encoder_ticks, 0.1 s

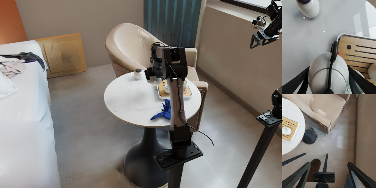R joints -12 76 99 -85 -5 -12, 274 -350 302, 46 0 -89, 2 -100 1, 92. L joints -15 123 104 -48 0 -4, 488 180 84, 36 -9 -93, -21 -98 1, 83. Camera -483 705 761, 75 -33 -58, -41 -91 -1
1908,2918,3171,1084,1990,1910,92,1873,3444,3227,1498,2050,2007,83

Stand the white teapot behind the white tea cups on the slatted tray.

1908,2918,3171,1084,1990,1910,92,1827,3459,3265,1504,2007,1932,78
